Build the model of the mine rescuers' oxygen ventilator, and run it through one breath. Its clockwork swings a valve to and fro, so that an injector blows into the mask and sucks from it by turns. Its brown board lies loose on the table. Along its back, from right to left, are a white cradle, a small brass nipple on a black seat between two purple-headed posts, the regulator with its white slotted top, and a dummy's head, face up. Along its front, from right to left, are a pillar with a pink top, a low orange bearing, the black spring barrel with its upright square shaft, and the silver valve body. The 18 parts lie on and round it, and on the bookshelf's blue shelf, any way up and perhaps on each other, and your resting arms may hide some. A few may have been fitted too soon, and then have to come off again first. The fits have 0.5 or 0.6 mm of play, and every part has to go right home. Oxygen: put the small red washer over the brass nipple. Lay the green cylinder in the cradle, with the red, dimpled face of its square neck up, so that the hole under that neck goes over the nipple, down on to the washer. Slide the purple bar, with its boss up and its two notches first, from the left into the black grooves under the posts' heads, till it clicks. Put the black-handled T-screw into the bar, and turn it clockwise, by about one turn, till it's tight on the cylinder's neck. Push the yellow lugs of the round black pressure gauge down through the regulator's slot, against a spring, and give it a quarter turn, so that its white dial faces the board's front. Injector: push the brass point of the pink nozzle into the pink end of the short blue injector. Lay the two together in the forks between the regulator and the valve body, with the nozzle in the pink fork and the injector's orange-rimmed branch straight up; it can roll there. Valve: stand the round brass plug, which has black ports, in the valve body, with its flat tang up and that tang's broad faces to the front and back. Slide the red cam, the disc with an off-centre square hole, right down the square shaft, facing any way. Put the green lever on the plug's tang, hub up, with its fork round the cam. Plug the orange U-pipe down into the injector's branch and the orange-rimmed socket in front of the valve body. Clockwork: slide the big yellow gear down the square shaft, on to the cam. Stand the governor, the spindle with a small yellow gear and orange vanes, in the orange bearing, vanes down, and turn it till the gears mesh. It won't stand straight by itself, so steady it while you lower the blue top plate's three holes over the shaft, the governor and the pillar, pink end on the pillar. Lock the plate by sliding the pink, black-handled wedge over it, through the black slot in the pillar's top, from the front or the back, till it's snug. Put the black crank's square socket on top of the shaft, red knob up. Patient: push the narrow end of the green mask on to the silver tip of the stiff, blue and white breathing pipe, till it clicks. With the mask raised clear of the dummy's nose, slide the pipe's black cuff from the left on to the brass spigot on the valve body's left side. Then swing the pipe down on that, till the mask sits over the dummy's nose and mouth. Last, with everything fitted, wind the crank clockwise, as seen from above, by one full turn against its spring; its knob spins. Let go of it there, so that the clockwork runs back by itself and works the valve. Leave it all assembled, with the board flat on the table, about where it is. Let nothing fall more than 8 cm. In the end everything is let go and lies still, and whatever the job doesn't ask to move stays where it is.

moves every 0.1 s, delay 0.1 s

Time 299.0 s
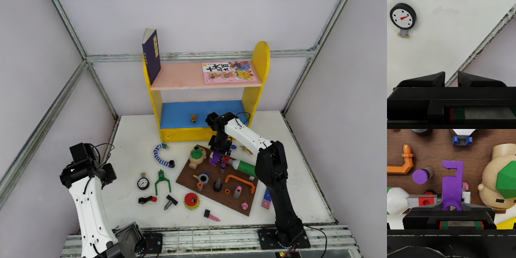C550 R528703370497600500408497540030 L408671321478591534413498450017

R509499499500500496490
R506500498
R504501497
R503501497
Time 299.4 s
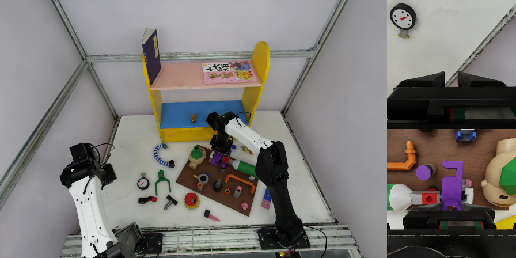C550 R530702370499600501408499540030 L408671321478591534413498450017

R503501498
R503501498
R502501498
R502501498
R502501498
R502501498
R502501498
R502501498
R502501499
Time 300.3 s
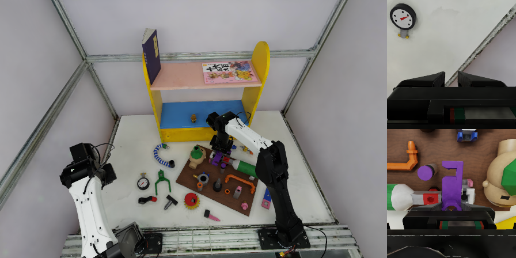C550 R530702370500600500408500540030 L408671321478591534413498450017

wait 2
R502505500
R502509500
R503513500
R502514502
R500510504501499500490
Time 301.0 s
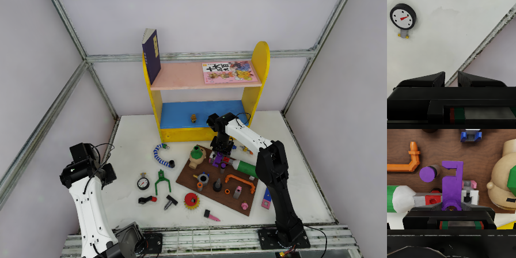C550 R532705369501600498409502541030 L408671321478591534413498450017

R501505503
R503503501
R506503499
R506501499
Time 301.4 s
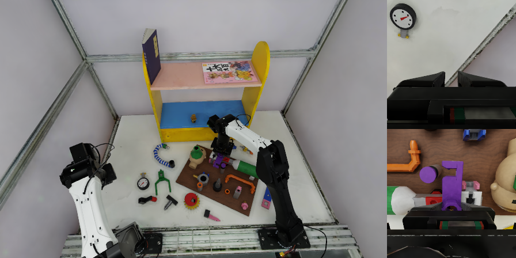C550 R533706369501600498409502541030 L408671321478591534413498450017

R504501500
R501501502
R499501503
R499501502
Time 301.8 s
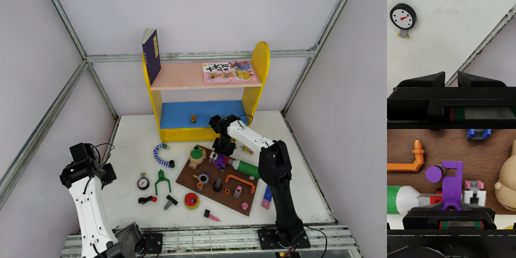C550 R534706369501600499409502541030 L408671321478591534413498450017

R499501502
R499501502
R499501502
R499501502
R499501502
R499501502
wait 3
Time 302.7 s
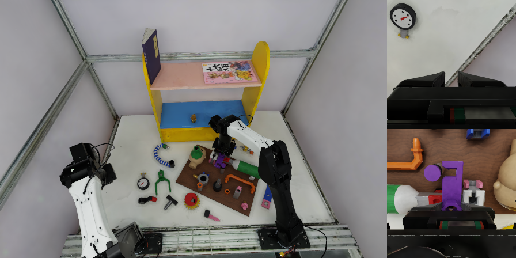C550 R534706369501600500408501540030 L408671321478591534413498450017

hold
hold
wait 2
R502500499
R503500499
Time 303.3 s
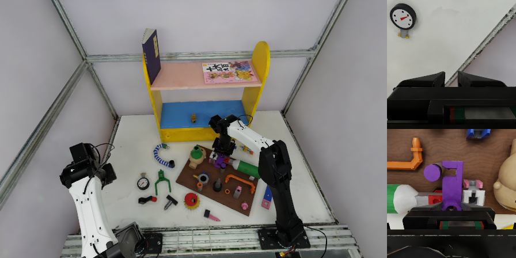C550 R534707369501600499408501540030 L408671321478591534413498450017

R503499499
R503498499
R503499499
R503499498
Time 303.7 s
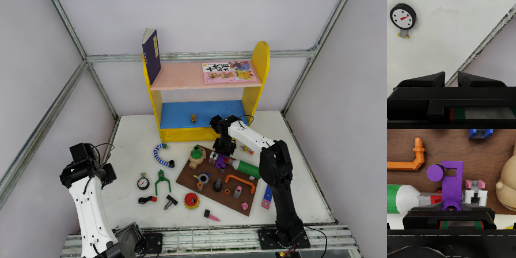C550 R535706369501600499408501540030 L408671321478591534413498450017

R505500498
R508500497
R508501496
R508501496
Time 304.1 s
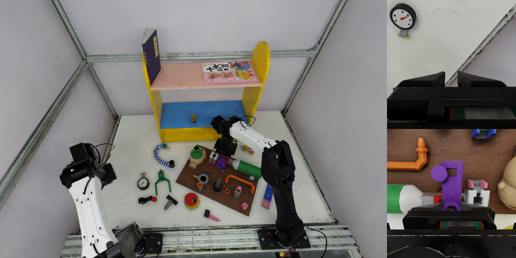C550 R536706368500600500408500540030 L408671321478591534413498450017

R508501497
R507501497
R508501496
R510501495
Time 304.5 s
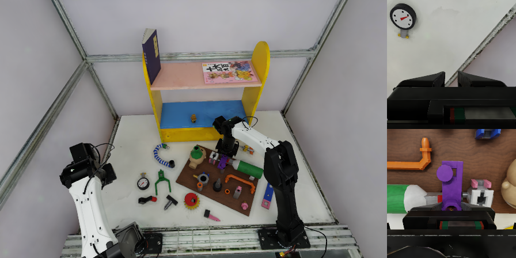C550 R537706367499600501408499540030 L408671321478591534413498450017

R511502495
R514502493497500496490
R516503491495500494490
R518503491495500493490
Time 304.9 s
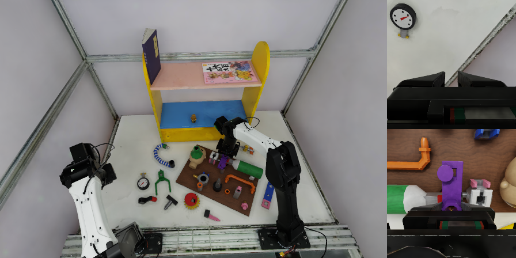C550 R537706367497600502408496540030 L408671321478591534413498450017

R520504489494500492490
R523504487493501491490
R524505487493501490490
R525505486493501490490
R522505487493501490490
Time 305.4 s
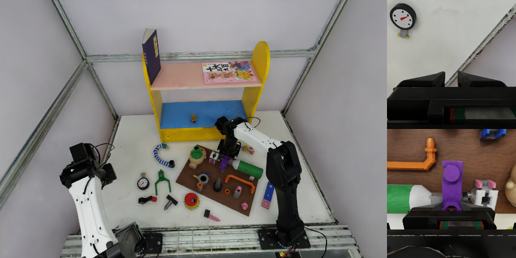C550 R540706366500600500408500540030 L408671321478591534413498450017

R521505487493501491490
R524506486492501489490
R527506484492501488490
R528506483491501488490
R528506483491501488490
R528506483491501488490
R527506483491501488490
R527506483491501488490
R527506483491501488490
R528506483491501488490
R527506483491501488490
R527506483491501488490
R530507482490501487490
R532507480489501485490
R534507479488501484490
R536508478488502483490
R536508478488502483490
R536508478488502483490
R536508478488502483490
R536508478488502483490
R536508478488501483490
R536508478488501483490
R536508478488502483490
R536508478488502483490
R537508478487502483490
R537508477487502483490
R537508477487502483490
R537508477487502483490
R537508477487502483490
R537508477487502483490
R537508477487501483490
R537508477487502483490
R537508477487502483490
R537508477487502483490
R513504491494501492490
R489500505500500500490
R485500507
R481500510
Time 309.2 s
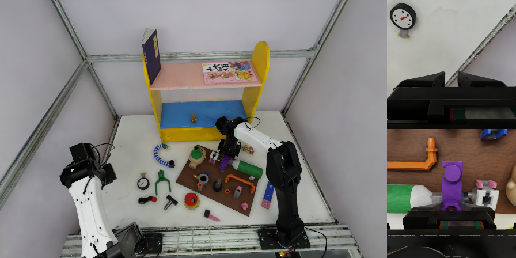C550 R540706366501600499408501539030 L408671321478591534413498450017

R478500512
R475500514501501503490
R470500517503501504490
R465500519504500505490
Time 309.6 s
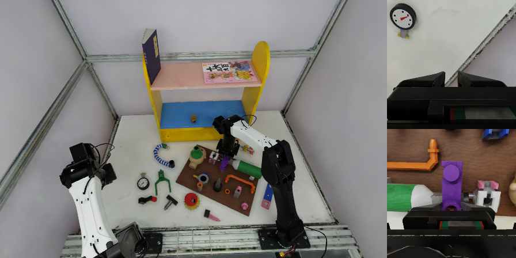C550 R540706366506600494409508540030 L408671321478591534413498450017

R465500519506500506490
R465500519508499507490
R466500519510499508490
R466499519510499508490
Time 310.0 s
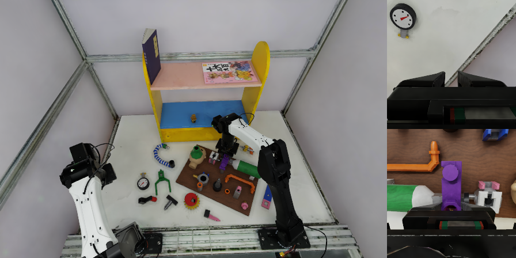C550 R539706366507599491409511540031 L408671321478591534413498450017

R466500519510499508490
R466500519510499508490
R465500519510499508490
R466500519510499508490
R466498519513499507490
R466497519516498506490
R466494519522498505490
R466492520528497504490
R466487520534498503490
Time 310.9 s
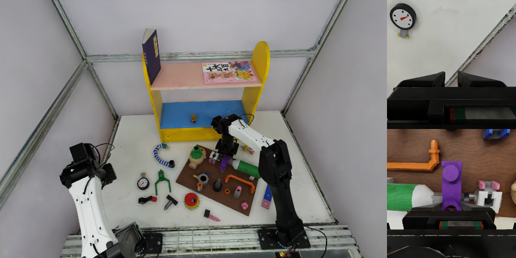C550 R539706366509600498408509539031 L408671321478591534413498450017

R466483520538499503490
R466480520538500504490
R466477520537501506490
R466477520528500507490
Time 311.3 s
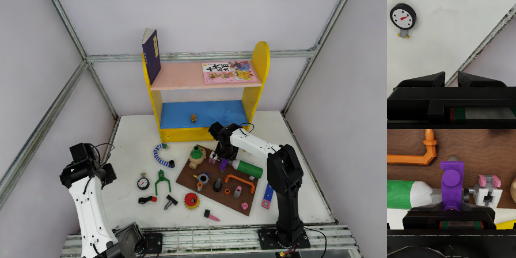C550 R540706367516596524409505540030 L408671321478591534413498450017

R466478520521499509490
R466478519516498511490
R466478519515498511490
R466478519515498511490
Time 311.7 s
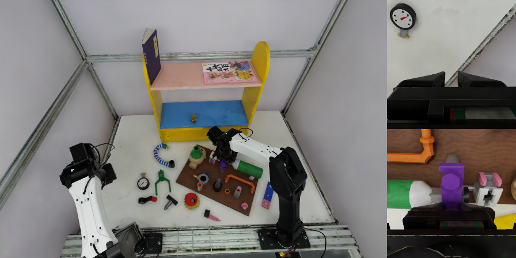C550 R539706367518594529409505540030 L408671321478591534413498450017

R466478519515498511490
R466478519515498511490
R466478519515498512490
R465467520516499513490
R464456520517500515490
R459436523522504522490
R454417526527508529490
R446405530531513538490
R439393533535515546490
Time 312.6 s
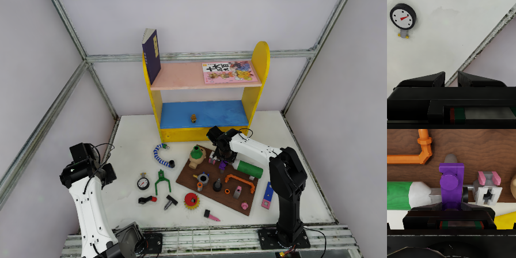C550 R539706367517594529411502546030 L408671321478591534413498450017

R439406532523510541490
R439420530512503535490
R443433528502496528490
R445447526495493522490
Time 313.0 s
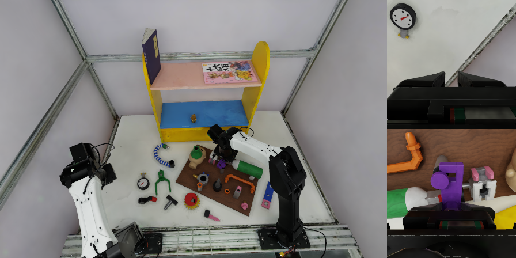C550 R538706368513597520417500556030 L408671321478591534413498450017

R450463521491489518490
R500500500500500500490
R500500500500500500490
R501495501508500502490
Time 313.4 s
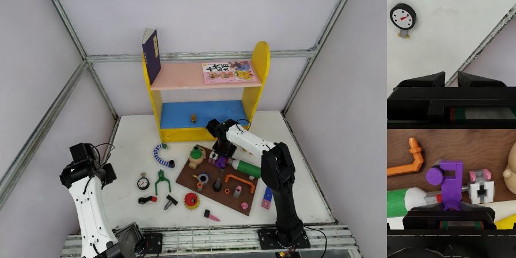C550 R538706367513598516417502555030 L408671321478591534413498450017

R494494505503500502490
R494494505
R494494505
R494494505503500501514
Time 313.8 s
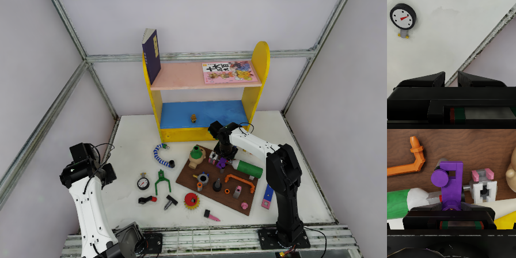C550 R538706367512598517417501555030 L408671321478591534413498450017

R494494505503500501507
R494494505
R494494504
R494494504499500503500
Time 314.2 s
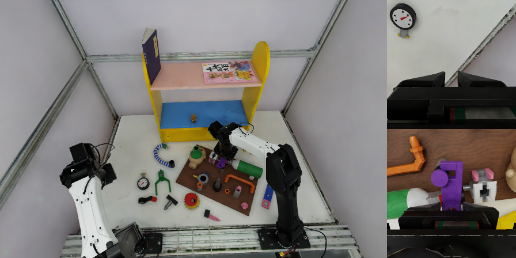C550 R538705368512598517417500555037 L408671321478591534413498450017

R495495503496500505500
R495498501492500507500
R497503498488500508500
R498508496486499508500
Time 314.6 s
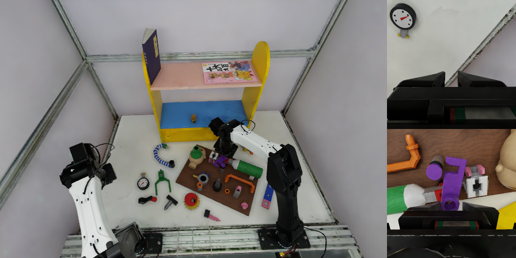C550 R537701370506598517417496556037 L408671321478591534413498450017

R497513494484499508500
R496516492486498505481
R495516491488498503481
R495515491491498501490
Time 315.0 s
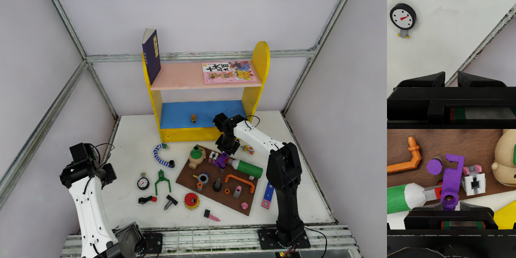C550 R537701370500600509417495556019 L408671321478591534413498450017

R496514494493499501500
R496514495494499500500
R497514495494499500500
R497514495494499500500
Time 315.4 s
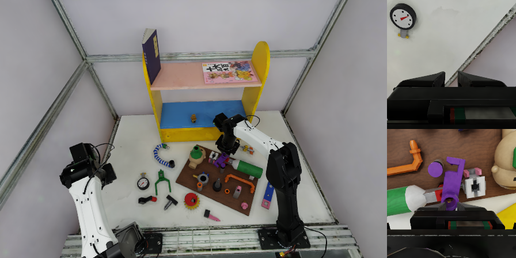C550 R537701369499600508417494555019 L408671321478591534413498450017

R497514495494499500500
R497514495494499500500
R497514495494500500500
R497514495494500500500
R498514496494500500500
R498514496494500500500
R498514496494500499500
R498514496494500499500
R498514496494500499500
R498514496494500500500
R498514496495500500500
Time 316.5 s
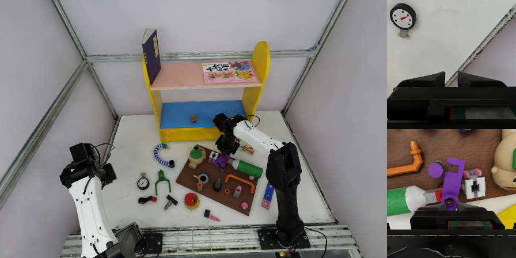C550 R537701369499600507417495555019 L408671321478591534413498450017

R498513496495500500500
R498513496495500500500
R498514496495500500500
R498513496495500500500
R498513496495500500500
R498513496495500500500
R498513496495500500500
R498513496495500500500
R498513497496500500500
R499513497496500499500
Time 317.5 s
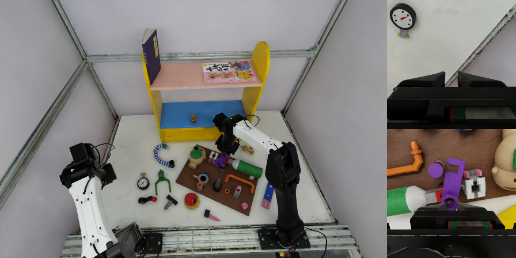C550 R537701369499600507417496555019 L408671321478591534413498450017

R499513496496497499500
R500513496496493499500
R501513495496491499500
R502513495496489499500
R503513495497488499500
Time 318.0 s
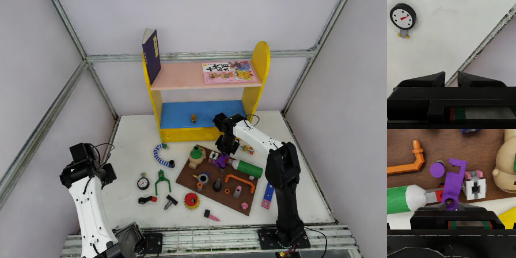C550 R537701369499600506414496550019 L408671321478591534413498450017

R504513495497488499500
R507514493496491498500
R510515492495494497500
R510515492495497496500
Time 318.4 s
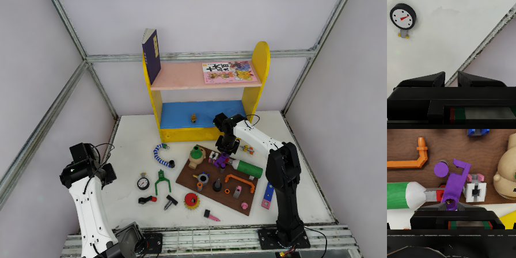C550 R536701369498600506409495542019 L408671321478591534413498450017

R512515490494498495500
R515516489493499494500
R516516488493499494500
R518517487492500493500
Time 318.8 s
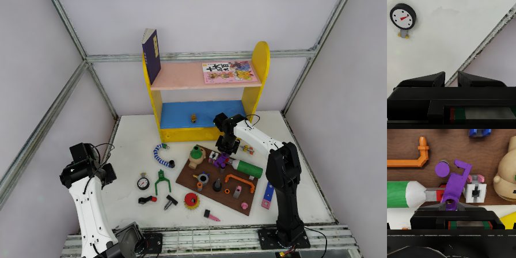C550 R536701369497600506409495540018 L408671321478591534413498450017

R521517485492500492500
R522517485491500491500
R524518483491500490500
R526518482490500489500
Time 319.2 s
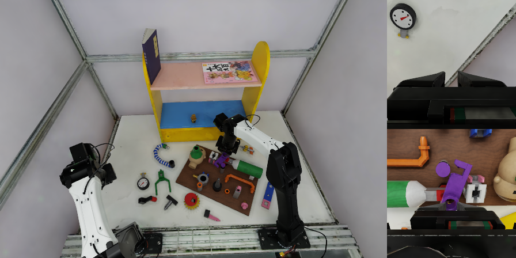C550 R537701369497600506408495539018 L408671321478591534413498450017

R527519482489501489500
R530519480489501488500
R532520479488501487500
R533520478488501487500
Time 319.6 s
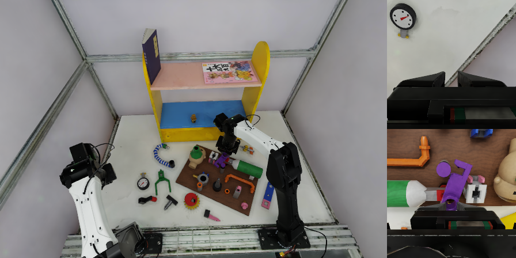C550 R537701368497600506408495538018 L408671321478591534413498450017

R533520479488502487500
R532520479488502487500
R532520479488502487500
R532520479488502487500
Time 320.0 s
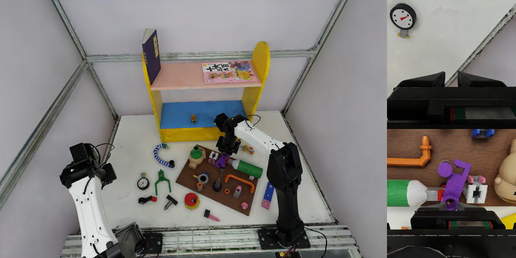C550 R537701368497600506408495538018 L408671321478591534413498450017

R532520479488502487500
R531520479488502487500
R531520479488502487500
R531520479488502487500
R527518482489505488500
R522515484490507490500
R518513487491510491500
R513510489492511493500
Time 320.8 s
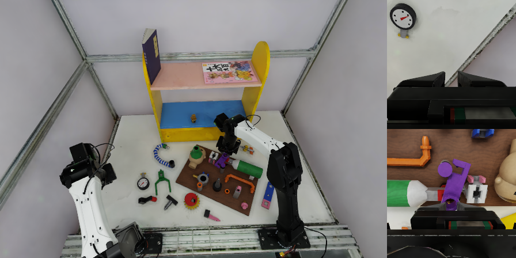C550 R537701368497600506409495540018 L408671321478591534413498450017

R509509491493511494500
R506507493495510496500
R504506494496509497500
R504506494496507497500
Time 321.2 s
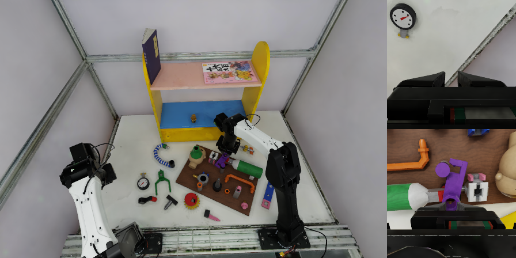C550 R537701368498600504412497548018 L408671321478591534413498450017

R501505496497506498500
R499503497497506499500
R496502498498506499500
R495501499499505500500
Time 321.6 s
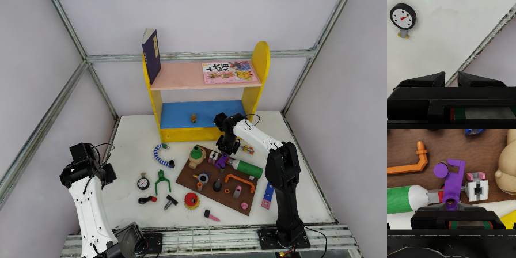C550 R537701368499600503415498552018 L408671321478591534413498450017

R495501499500504500534
R497501500500503500534
R497501500500502500517
R497501500
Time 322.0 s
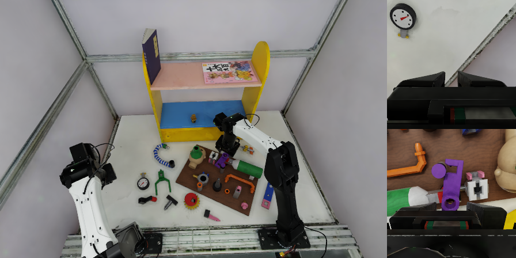C550 R537701368499600502416498555051 L408671321478591534413498450017

R497499500
R497499500
R497499500
R497499500
R497499500
R497499500
R497499500
R497499500
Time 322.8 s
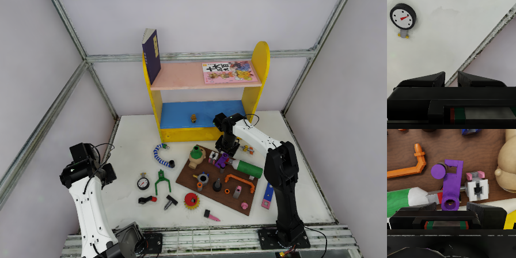C550 R537701368499600502417498555051 L408671321478591534413498450017

R498499500
R498499501
R499499501
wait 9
R500500500500502500500
R502502498500507500500
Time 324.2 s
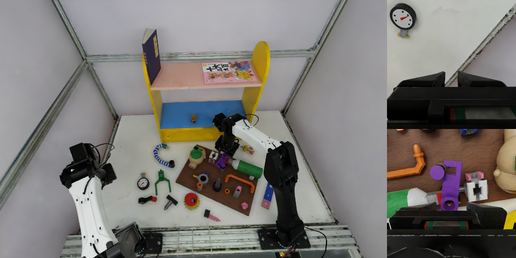C550 R537701368499600502417498556051 L408671321478591534413498450017

R503503497500510500500
R503503496500508500500
R503503495500505500500
R503500496
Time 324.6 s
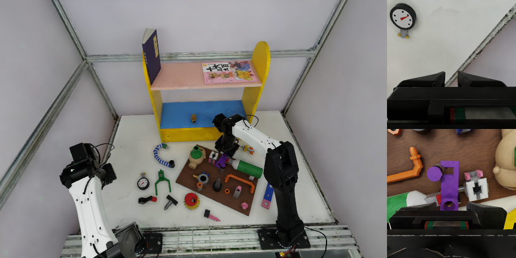C550 R537703368499600502421498562051 L408671321478591534413498450017

R502497497
R502496497
R503495497
R503495497
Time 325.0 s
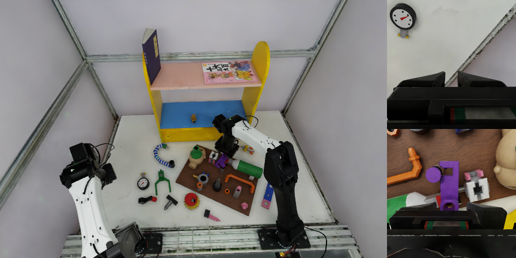C550 R537704368499600503422498562051 L408671321478591534413498450017

R503496497
R503495497
R503496496
R503496496
R503496496
R503495496
R503495496
R503495497
R503495497
R502495497
R502494497
R502494497
R502494497
R502494497
R502494497
R502494497
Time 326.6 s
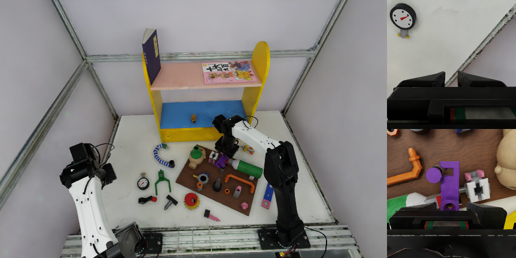C550 R537704368499600502422498563051 L408671321478591534413498450017

R502494498
R501496499
R501499499
hold
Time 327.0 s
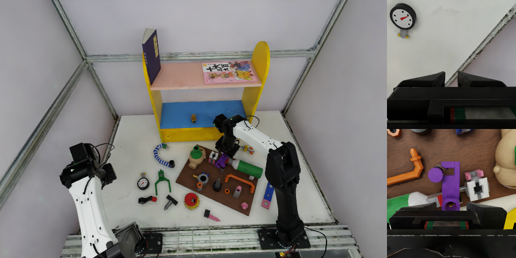C550 R537702367499600503422497563051 L408671321478591534413498450017

hold
R502504499499500499500
R502507499
R502509499499500498500
R502510500
R501510501
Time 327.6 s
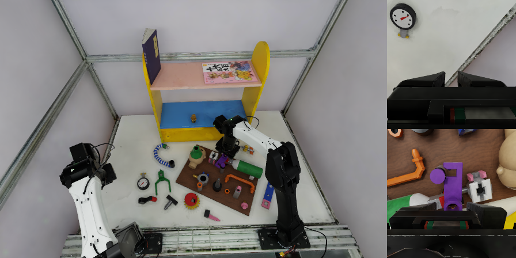C550 R537704367499600502422498563051 L408671321478591534413498450017

R501510502
R500508502
R500505503
R501505502
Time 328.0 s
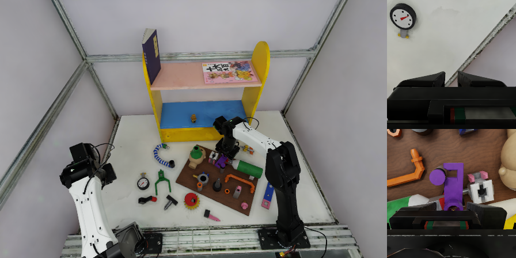C550 R537705367499600502422498563051 L408671321478591534413498450017

R501505502
R501505501
R501504501
R501505501
R501504501
R501504501
R502504501
R502504501
R501504501
R501504501
R501504501
R502504501
R502504501
R502504501
R501504501
R502504501
R501504501
R501504501
R501504501
R501504501
R501504501
R501504501
R501504501
R501504501
R501504500
R500504500
R500504500
R500506500
